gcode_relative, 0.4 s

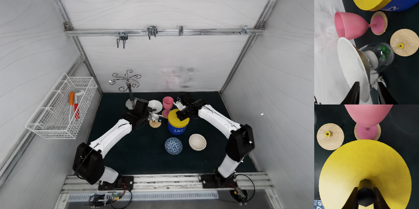R 372 -100 156, 38 22 -90, 51 -86 0, 24. L 376 105 204, 69 -32 -65, -59 27 -76, 28. Camera -131 64 888, 64 -1 -77, -2 -100 0

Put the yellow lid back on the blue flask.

T1 G91 G1 X0.3 Y0.0 Z5.2 A1.2 B-1.0 C0.4 S42.8
T2 G91 G1 X0.0 Y0.0 Z0.0 A0.0 B0.0 C0.0 S22.8
